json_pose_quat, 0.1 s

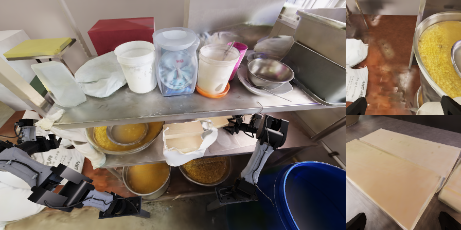R 442 -417 28, 60 71 -38, 74 -67 -9, 92. L 274 583 307, 84 -1 -54, 0 -100 2, 92. Camera -101 26 827, 65 -4 -76, -9 -100 -2
{"right": {"position": [0.442, -0.417, 0.028], "rotation": [0.258, -0.769, -0.312, -0.494], "gripper": 0.092}, "left": {"position": [0.274, 0.583, 0.307], "rotation": [0.009, 0.878, 0.008, 0.478], "gripper": 0.092}}

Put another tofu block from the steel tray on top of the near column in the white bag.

{"right": {"position": [0.439, -0.397, 0.027], "rotation": [0.231, -0.761, -0.330, -0.508]}, "left": {"rotation": [0.010, 0.878, 0.008, 0.478]}}
